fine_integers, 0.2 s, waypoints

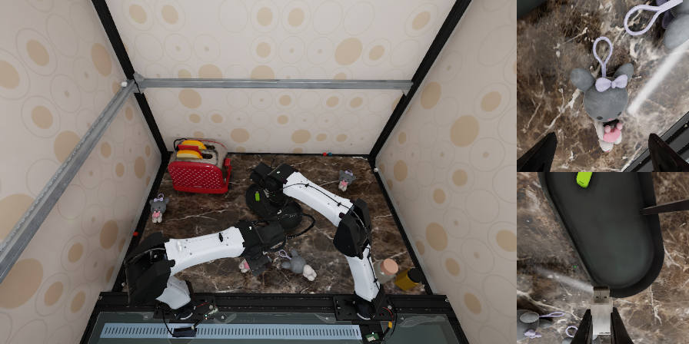R 318 -15 139, 20 -9 -98, 47 -87 17, 16. L 150 71 94, 21 -5 -98, -86 -48 -17, 88. Camera -139 71 893, 65 -1 -76, 0 -100 2
31848,-1538,13889,28968,7536,2522,1635,15042,7075,9364,-26217,15661,-3208,8793

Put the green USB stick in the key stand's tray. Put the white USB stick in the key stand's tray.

34726,1129,9772,28363,7925,2833,216,15046,6996,9636,-26320,15605,-3261,8757
